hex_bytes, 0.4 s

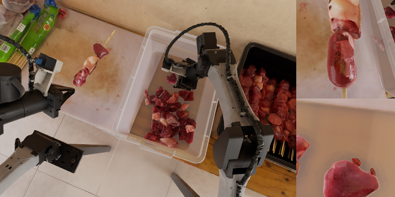R 118 708 258, -44 90 9, 25 3 97, 61. L -222 522 152, 49 74 46, 84 -26 -48, 3. Camera 742, 0 97 24, 100 0 0

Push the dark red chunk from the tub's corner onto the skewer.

7FB7FC84B800800800549800800800800800800FFF
